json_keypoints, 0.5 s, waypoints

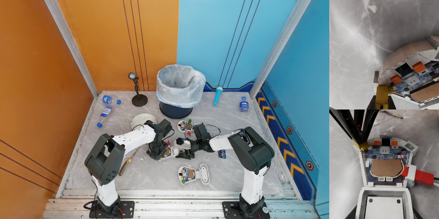R 280 -5 13, -4 84 -54, 100 5 0, 54. L 236 90 44, -9 -11 -99, 78 -63 0, 12. Camera -123 51 882, 63 1 -77, 1 -100 -1
{"right": {"points": [285.0, -105.4, 77.8, 242.9, -6.7, 12.8, 316.5, -2.7, 12.9]}, "left": {"points": [246.6, 103.2, 163.2, 248.2, 80.2, 44.3, 223.5, 100.4, 44.4]}}

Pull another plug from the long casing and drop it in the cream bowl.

{"right": {"points": [276.3, -113.8, 64.3, 254.8, -20.6, -9.9, 287.2, -20.3, -11.8]}, "left": {"points": [239.3, 109.5, 210.4, 236.3, 90.5, 91.5, 220.8, 103.1, 91.5]}}
